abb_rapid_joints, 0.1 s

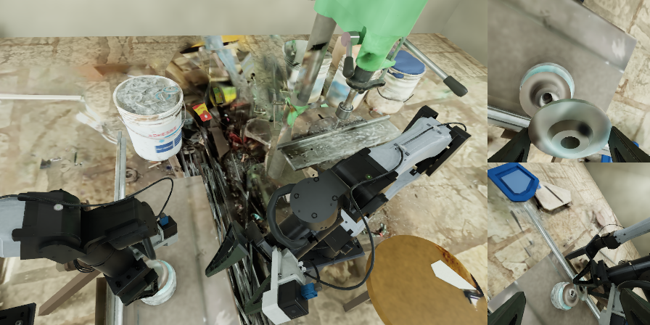R joints 109 58 57 -28 0 -46, -108 -81 286, -27 82 -50, 55 56 62, 91. L joints -88 88 66 -48 6 -24, -2 59 129, -8 -34 -94, -89 -39 22, 75. Camera -229 -3 739, 59 -27 -76, -28 -95 13
T_ROB_R: MoveAbsJ [108.7,58.0,56.6,-28.4,0.3,-45.7], vmax, fine, tool0;
T_ROB_R: g_MoveTo 91.4;
T_ROB_L: MoveAbsJ [-87.7,87.9,65.8,-48.3,5.7,-24.1], vmax, fine, tool0;
T_ROB_L: g_MoveTo 74.9;

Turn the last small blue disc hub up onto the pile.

T_ROB_R: MoveAbsJ [110.0,59.2,57.0,-29.2,0.2,-45.2], vmax, fine, tool0;
T_ROB_R: g_MoveTo 92.1;
T_ROB_L: MoveAbsJ [-88.1,100.2,78.5,-61.8,1.6,-17.4], vmax, fine, tool0;
T_ROB_L: g_MoveTo 63.8;
